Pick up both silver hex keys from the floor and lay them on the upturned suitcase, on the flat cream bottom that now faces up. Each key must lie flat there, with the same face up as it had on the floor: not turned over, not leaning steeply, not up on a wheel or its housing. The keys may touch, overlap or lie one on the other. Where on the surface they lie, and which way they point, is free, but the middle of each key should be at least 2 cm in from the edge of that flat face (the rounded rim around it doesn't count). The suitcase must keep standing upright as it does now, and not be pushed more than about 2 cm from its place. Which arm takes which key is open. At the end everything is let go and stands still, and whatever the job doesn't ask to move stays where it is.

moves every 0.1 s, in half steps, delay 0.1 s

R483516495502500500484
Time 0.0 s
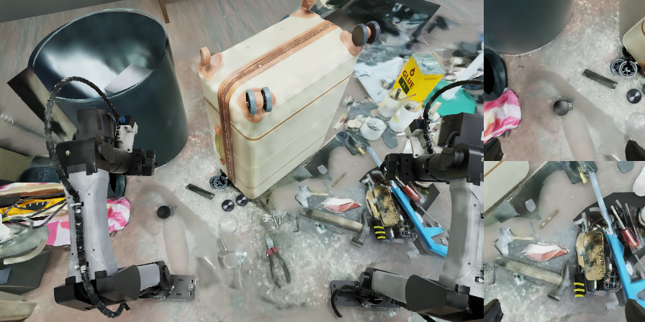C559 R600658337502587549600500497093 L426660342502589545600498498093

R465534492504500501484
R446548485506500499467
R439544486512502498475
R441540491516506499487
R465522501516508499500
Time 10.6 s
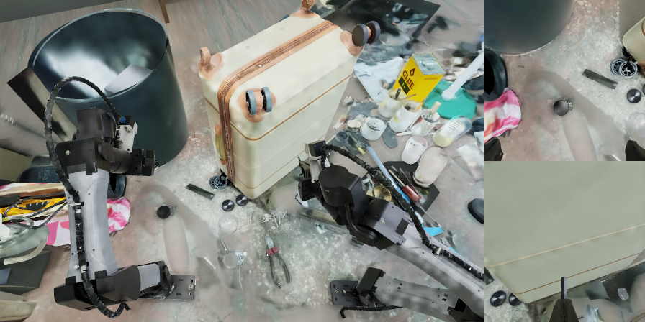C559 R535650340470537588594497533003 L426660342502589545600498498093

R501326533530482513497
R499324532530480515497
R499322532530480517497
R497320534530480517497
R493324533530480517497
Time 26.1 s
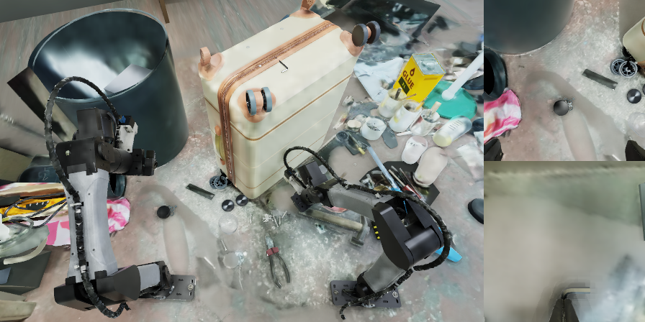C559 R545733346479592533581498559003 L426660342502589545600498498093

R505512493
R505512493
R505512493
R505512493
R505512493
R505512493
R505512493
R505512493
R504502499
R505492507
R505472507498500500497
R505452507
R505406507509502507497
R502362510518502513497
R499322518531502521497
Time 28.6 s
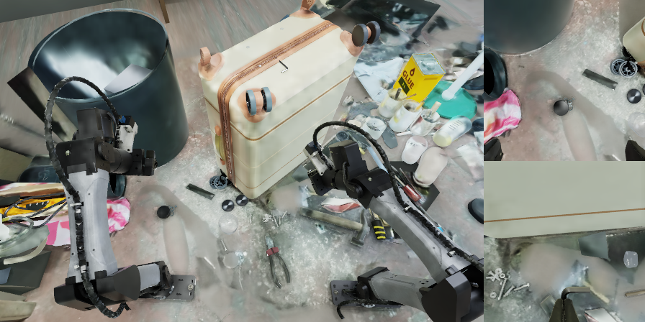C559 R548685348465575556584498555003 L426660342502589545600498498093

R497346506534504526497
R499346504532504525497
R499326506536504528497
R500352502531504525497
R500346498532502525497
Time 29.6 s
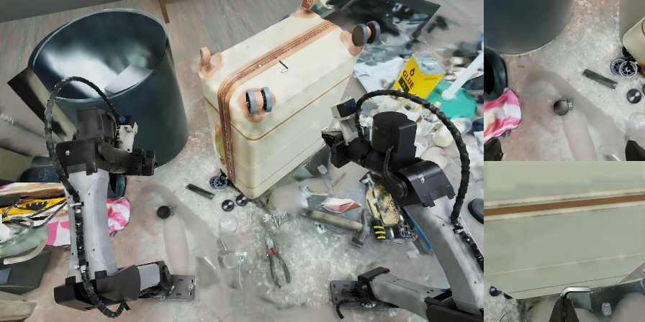C559 R548638352455544578586500550003 L426660342502589545600498498093

R494332515532504525497
R494314515538506526497
R494314515540506527497
R495320517538506526497
R490328527538506526497
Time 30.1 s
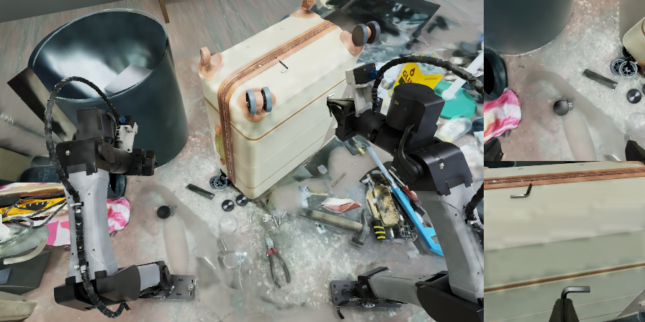C559 R546613358453525585588502548003 L426660342502589545600498498093

R485330532538506526497
R477362541535506524497
R474390547533506523497
R476412549529504521497
R474438551524504516497
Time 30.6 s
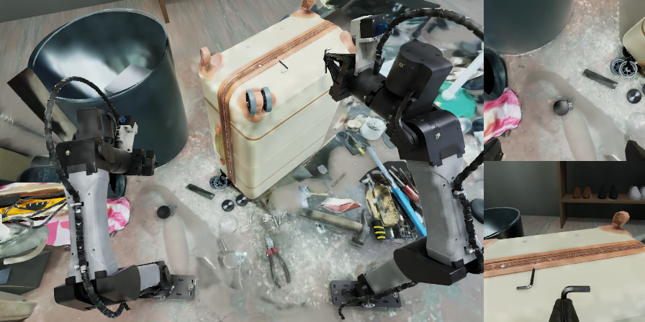C559 R540593370453507588588504547003 L426660342502589545600498498093

R477450545520504513497
R479462531517502511497
R487466516513502508497
R495466505511502508497
R499464496511502506497
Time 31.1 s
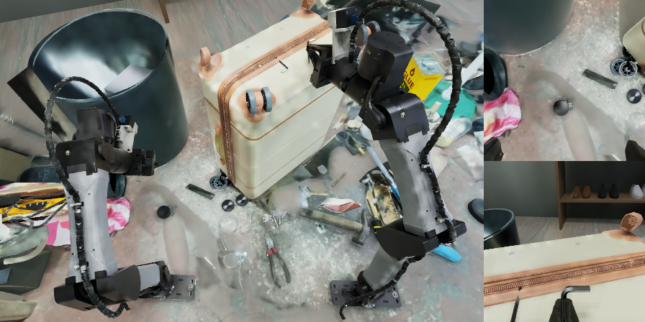C559 R534598382454508589589505546003 L426660342502589545600498498093

R501464492509502505497
R502460488511500506497
R502466488509500505497
R502470488508500503497
R502476490506500503497
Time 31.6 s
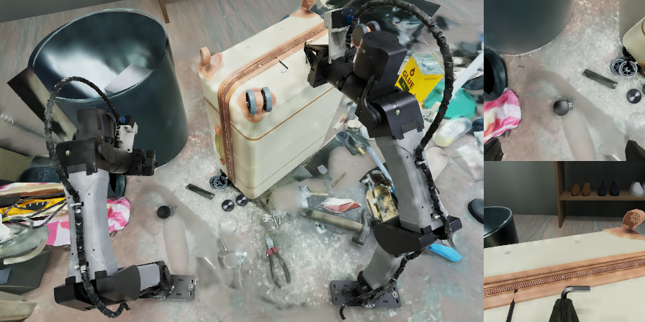C559 R533599384454509589589505545003 L426660342502589545600498498093

R500480490504500503497
R499484492502500502497
R499488492500500500497
R499488492
R499488492
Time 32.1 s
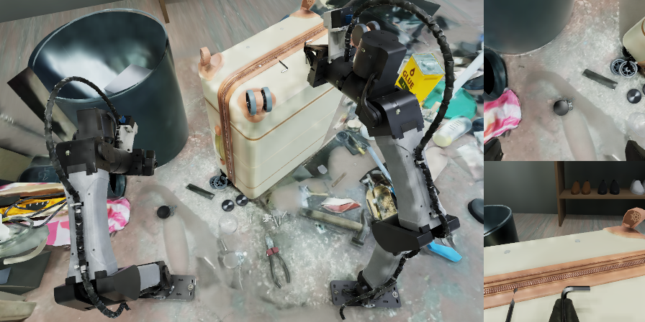C559 R533599384455510589589505545003 L426660342502589545600498498093

R499488492
R499488492
R499488492
R499488492
R499488492
R501488492
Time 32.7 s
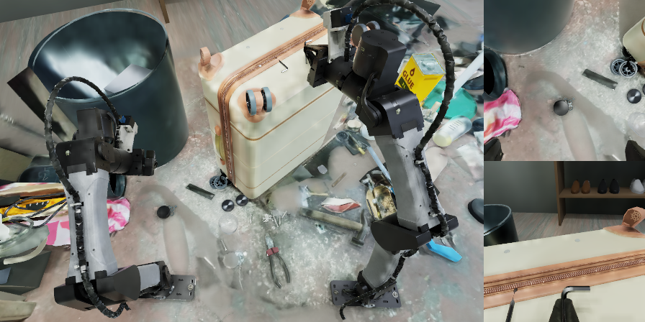C559 R533599384455511589589505545003 L426660342502589545600498498093

R501488494
R501488496
R501488496
R500488498
R502488500
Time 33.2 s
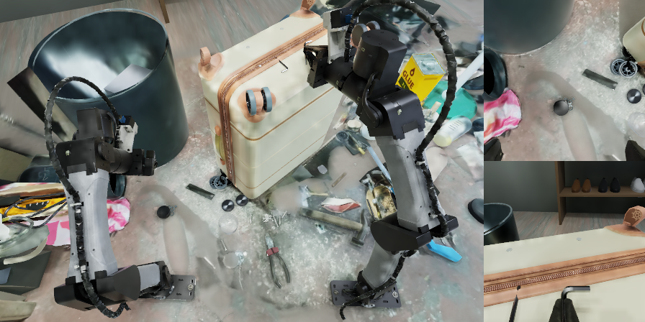C559 R533599383454511588589505545003 L426660342502589545600498498093

R502490500
R502490500
R502494500
R502492500
R502494500
R502494500
R502496500
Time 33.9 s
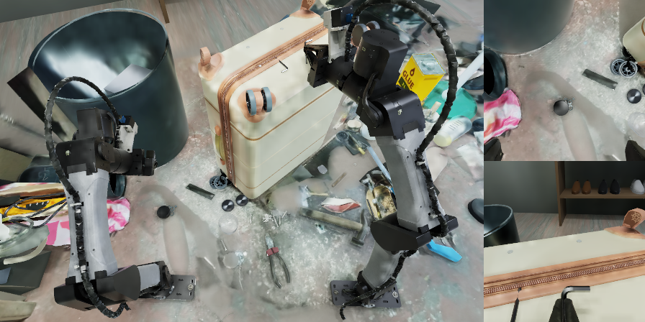C559 R533598383454510588589505545003 L426660342502589545600498498093

hold
hold
hold
hold
hold
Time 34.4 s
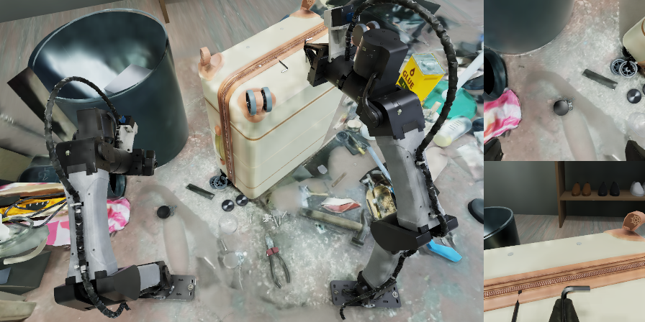C559 R533598383454509589589504545003 L426660342502589545600498498093

hold
R501498496
R501498496
R501496496
R503494496
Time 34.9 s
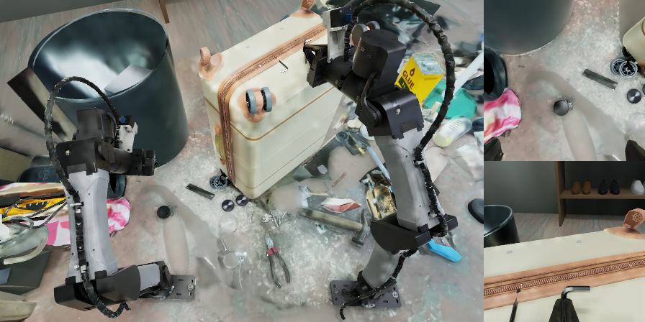C559 R532599384454510588589505545003 L426660342502589545600498498093

R503492496
R503492494
R501498496502500500509
R501506496
R500510502500500500500
R497510506
R494512511
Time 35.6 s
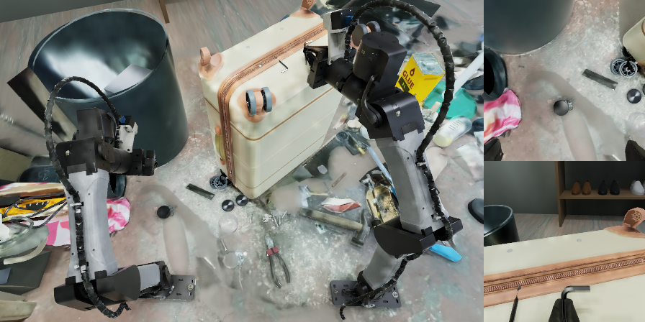C559 R533599383454509589589504545004 L426660342502589545600498498093

R492516515
R491520517
R491520517496500497500
R494520515
R494520511
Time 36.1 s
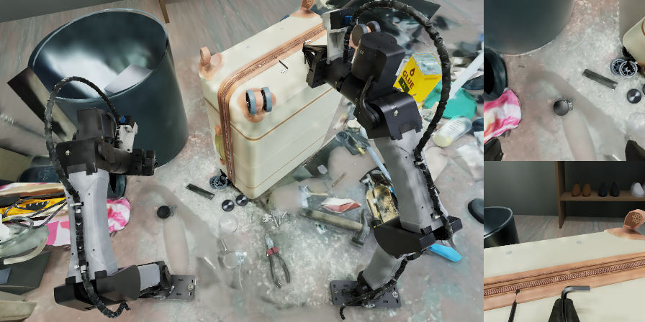C559 R532599384454508589589504545004 L426660342502589545600498498093

R494520511494500497500
R494522513494500497500
R494522513494500497500
R494520511494500497500
R494518511
R496518510
R497518508
R497518506
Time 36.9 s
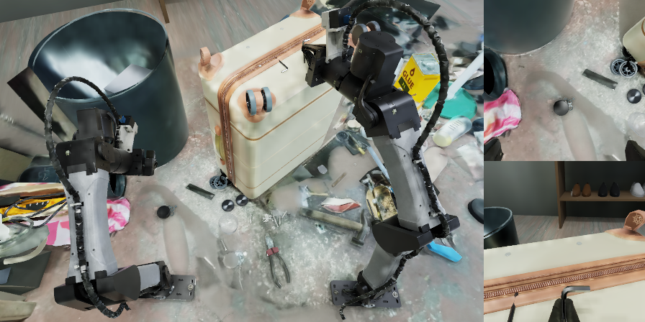C559 R532599385454508589589504545004 L426660342502589545600498498093

R497518504
R497518504
R497518504
R497518504
R497518504
R497516504
R500516502
R500516502
R500516502
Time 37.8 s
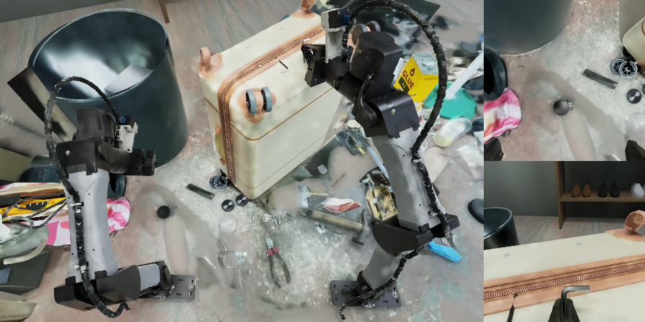C559 R532599385454508589589504545004 L426660342502589545600498498093

R498516502
R497516504
R497516506494500497509
R497516508
R495516507494500497514
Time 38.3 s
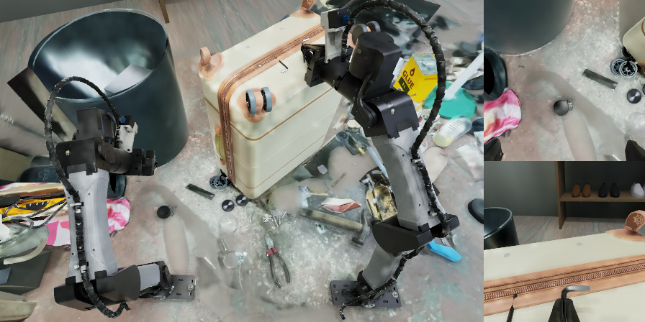C559 R532599385454508589589504545004 L426660342502589545600498498093

R495516509
R497502508500502500496
R500484502506502503495
R498484502506500503511
R498484502506498503516
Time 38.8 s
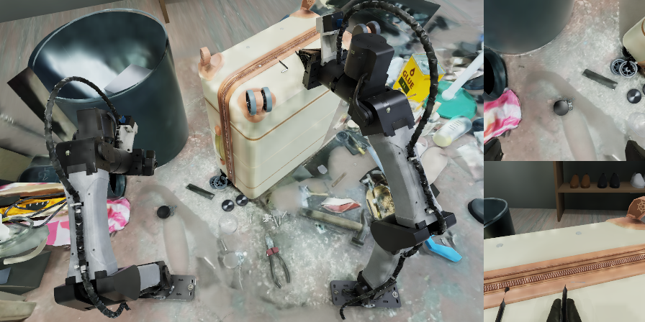C559 R532604387456513589590504544010 L426660342502589545600498498093

R494484499506496503506
R492484499506496503500
R492484499506496503500
R492484499506496503500
R500474486506496503500
R508464473506496503500
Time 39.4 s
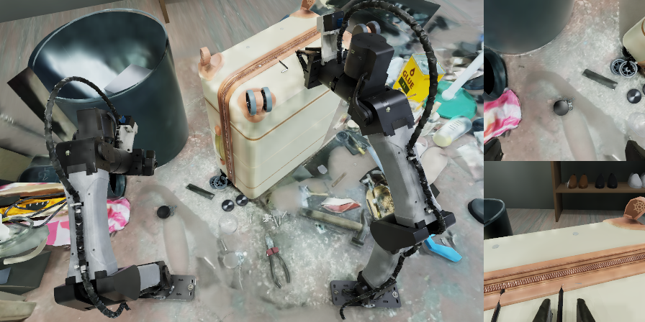C559 R532604387457513589590504543021 L426660342502589545600498498093

R522452449507498505500
R535440429509498505500
R540436427509500505500
R545428420511502506500
R547424422515502506500
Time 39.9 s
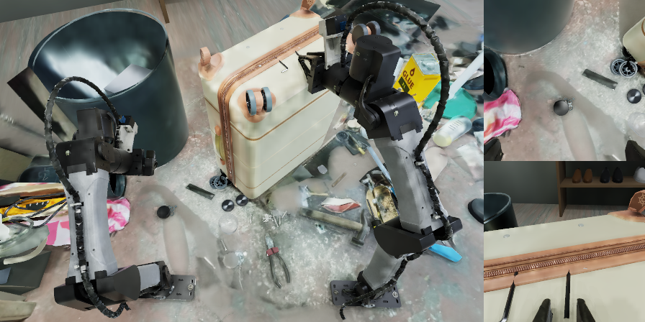C559 R533604382454517587589505546021 L426660342502589545600498498093

R546424426517504509500
R545426430517504509500
R539428443517504509500
R536436451517504509500
R535442457515504506500
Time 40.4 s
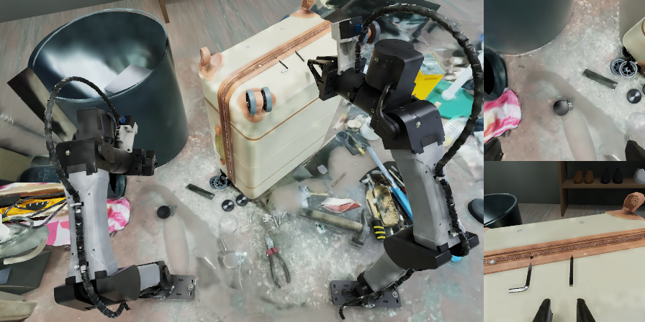C559 R536600373454516587588505546021 L426660342502589545600498498093

R535442457515504506500
R538436453517504509500
R538432451519504509500
R538430449521504509500
R533432455521504509500
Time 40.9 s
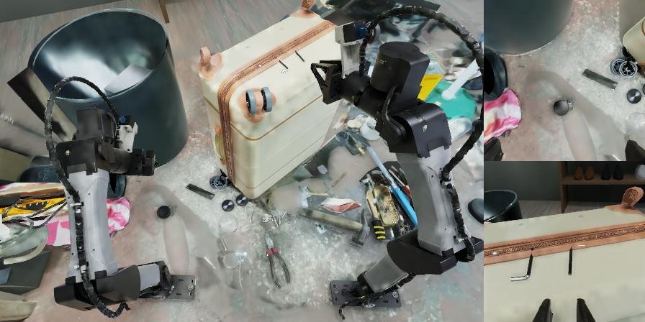C559 R538600371453518587588505546021 L426660342502589545600498498093

R530436462519504509500
R527438470519504509500
R526440474519504507500
R526440474519506507500
R524440473519506507500
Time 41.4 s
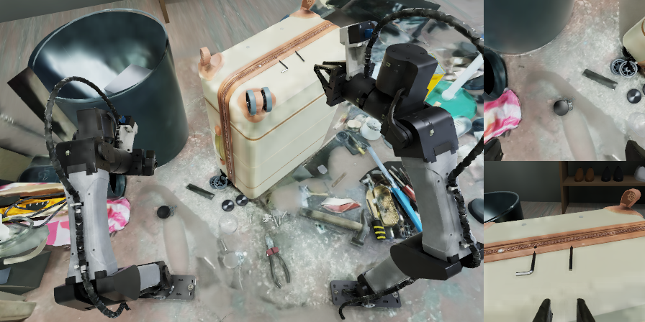C559 R539599369453517587588505547021 L426660342502589545600498498093

R522442475517504507500
R519450481515504506500
R512466490511504506500
R504484499506502503500
R499500506
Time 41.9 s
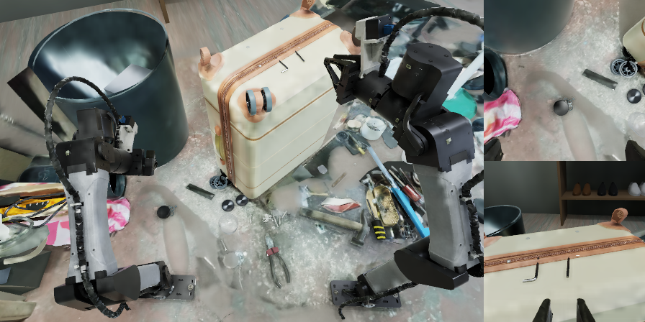C559 R542591365454508588589504546021 L426660342502589545600498498093

R496510510
R496512510
R496512510
R497512508
R495512507
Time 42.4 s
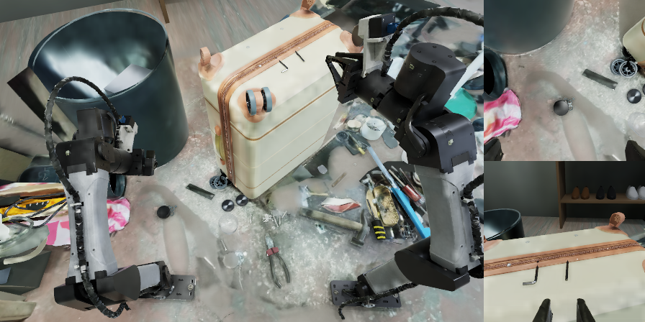C559 R542590365454507589589504546021 L426660342502589545600498498093

R497510506
R497510506
R499508504
R498506502
R498504500
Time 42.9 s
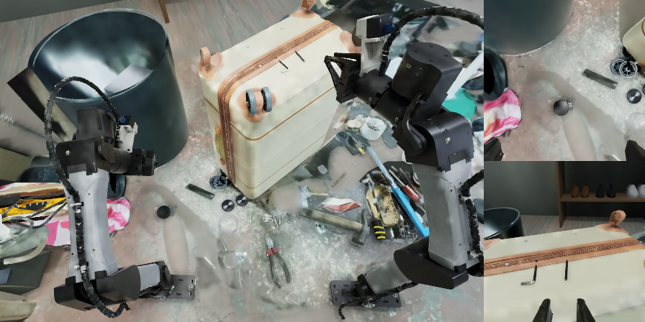C559 R542591366454508589589505545021 L426660342502589545600498498093

hold
hold
hold
hold
hold
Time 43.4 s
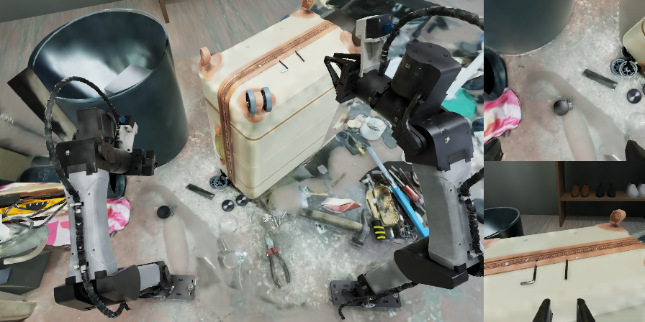C559 R542592366455509589589505545021 L426660342502589545600498498093

hold
hold
hold
hold
hold
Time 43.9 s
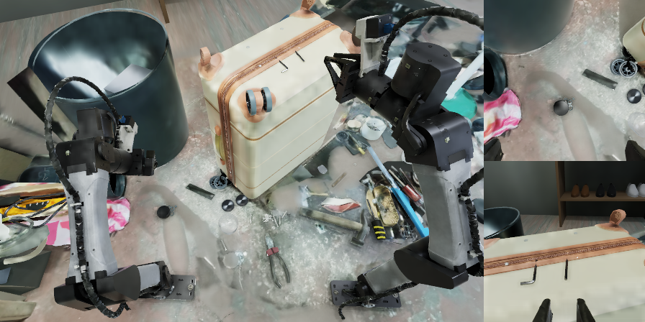C559 R542592366455509589589505545021 L426660342502589545600498498093

hold
hold
hold
hold
hold
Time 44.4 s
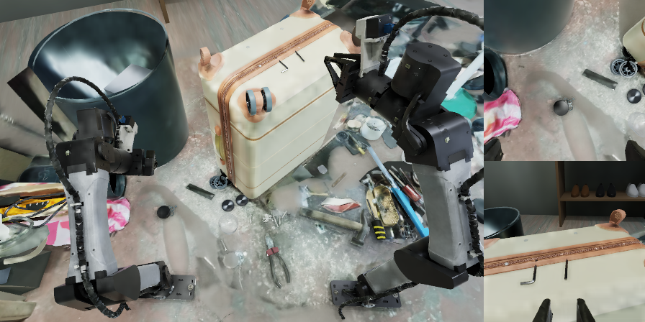C559 R542592366455509589589505545021 L426660342502589545600498498093

done
